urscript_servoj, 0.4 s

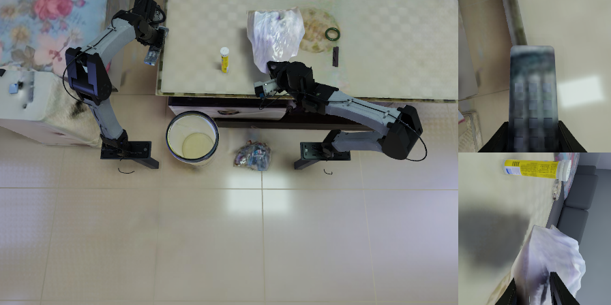R joints 52 68 42 0 20 -87, 274 -167 622, 78 47 -41, 29 31 91, 30. L joints -20 112 92 -46 -6 -5, 450 289 532, 43 -4 -90, -21 -97 -6, 46. Camera -222 -12 1409, 21 0 -98, 1 -100 0
servoj([0.9144, 1.1835, 0.7274, 0.0037, 0.3425, -1.5206]) # right
rq_move(173) # right
servoj([-0.3419, 1.9552, 1.6139, -0.7979, -0.1103, -0.0890]) # left
rq_move(128) # left

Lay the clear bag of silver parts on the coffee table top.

servoj([0.7361, 1.3796, 0.8155, 0.0429, 0.0696, -1.4855]) # right
rq_move(255) # right
servoj([-0.4674, 1.9710, 1.6652, -0.7516, -0.1589, -0.2058]) # left
rq_move(254) # left
